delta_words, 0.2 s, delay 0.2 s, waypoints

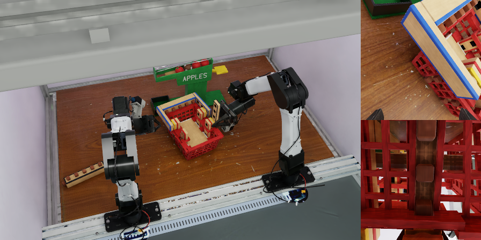R 144 1051 943, -85 25 -46, 48 2 -88, 31. L -103 1042 909, 55 65 53, 83 -52 -21, 71. Camera 1164, 1 74 67, 100 -1 0

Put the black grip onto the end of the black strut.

R left 5 near 3 cw 3 tipright 1 close 10 L left 47 down 9 near 2 tipnear 13 ccw 20 tipleft 1 open 1
